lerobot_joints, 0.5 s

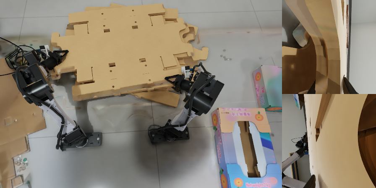R joints -37 102 46 -47 -68 -15, 279 -243 86, 49 79 -37, -17 -33 -93, 37. L joints 29 122 67 13 65 -44, 475 314 84, 71 -64 -29, 14 -27 95, 33. Camera -146 -32 1007, 36 -6 -93, -7 -100 4
{"right_j1.pos": -37.0, "right_j2.pos": 102.0, "right_j3.pos": 46.3, "right_j4.pos": -47.4, "right_j5.pos": -67.5, "right_j6.pos": -14.9, "right_grip.pos": 41, "left_j1.pos": 28.5, "left_j2.pos": 122.4, "left_j3.pos": 66.5, "left_j4.pos": 13.3, "left_j5.pos": 64.9, "left_j6.pos": -44.4, "left_grip.pos": 36}

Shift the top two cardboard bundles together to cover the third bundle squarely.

{"right_j1.pos": -36.1, "right_j2.pos": 90.0, "right_j3.pos": 32.0, "right_j4.pos": -28.2, "right_j5.pos": -67.3, "right_j6.pos": 6.6, "right_grip.pos": 29, "left_j1.pos": 21.5, "left_j2.pos": 135.6, "left_j3.pos": 91.4, "left_j4.pos": -0.7, "left_j5.pos": 69.7, "left_j6.pos": -36.9, "left_grip.pos": 23}
